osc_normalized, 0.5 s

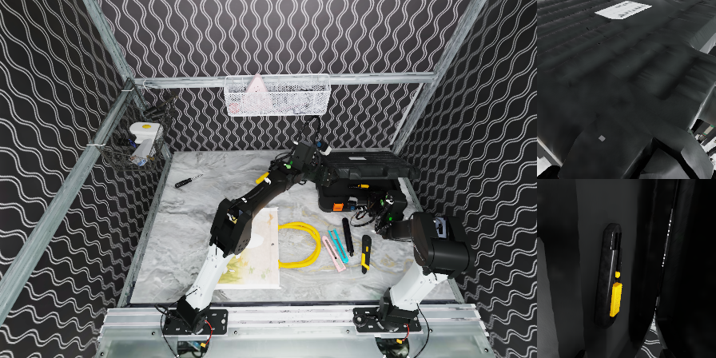R 441 -351 67, 91 1 -42, 42 6 91, 42. L 457 -161 180, 33 -76 -55, -68 -60 42, 79. Camera -121 56 902, 61 1 -79, -1 -100 -2

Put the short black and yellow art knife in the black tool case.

[-0.377, 0.010, 0.028, 0.002, -0.003, -0.005, 0.05, 0.000, 0.000, 0.000, 0.000, 0.000, 0.000, -0.24]
